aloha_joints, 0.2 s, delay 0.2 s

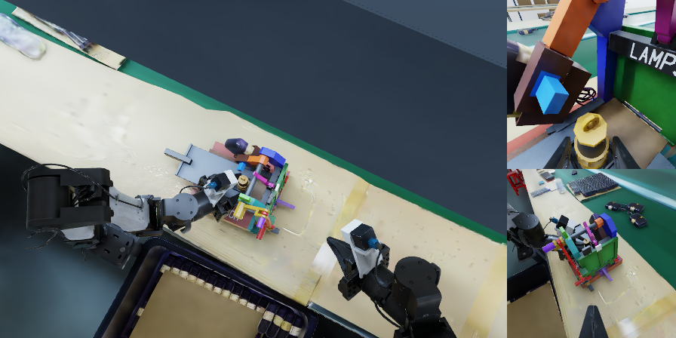R joints 41 59 55 -28 -24 -4, 202 -120 264, 32 81 -49, 88 -45 -17, 0. L joints -57 99 17 64 -23 -7, 263 108 76, 81 -51 -28, -54 -84 -1, 42. Camera 64 -26 1053, 24 12 -96, 45 -89 0
[-0.989, 1.727, 0.304, 1.116, -0.404, -0.122, 0.44, 0.710, 1.034, 0.955, -0.493, -0.419, -0.062, 0.00]

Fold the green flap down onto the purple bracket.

[-1.049, 1.504, 0.191, 1.017, -0.453, -0.145, 0.45, 0.834, 1.549, 1.667, -1.015, -0.314, 0.444, 0.00]
